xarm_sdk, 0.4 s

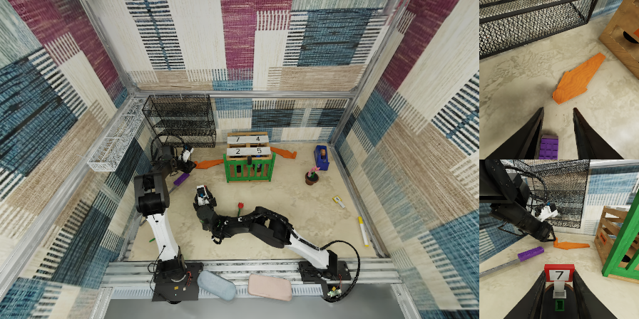R 332 226 112, 96 27 -4, 27 -96 -2, 37. L 536 326 62, 60 -37 -71, -50 -86 3, 41. Camera -124 30 897, 64 1 -77, -1 -100 -2
right.set_servo_cartesian([332.0, 226.5, 111.6, -158.2, -87.4, -6.1])
right.set_gripper_position(341)
left.set_servo_cartesian([536.0, 326.1, 62.3, 178.0, -45.1, -28.8])
left.set_gripper_position(381)

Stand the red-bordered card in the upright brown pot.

right.set_servo_cartesian([331.5, 225.5, 92.5, -187.3, -86.6, 22.8])
right.set_gripper_position(0)
left.set_servo_cartesian([535.9, 326.0, 62.6, 178.0, -45.1, -28.8])
left.set_gripper_position(385)
